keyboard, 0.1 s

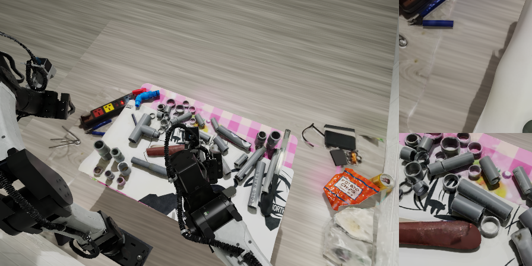R -16 616 256, -7 60 80, 100 -1 10, 85. L -405 607 396, 4 91 42, 99 0 -11, 94. Camera 813, 0 89 46, 100 0 0

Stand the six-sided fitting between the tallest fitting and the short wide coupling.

R> d12 r2 s1 e2 z8
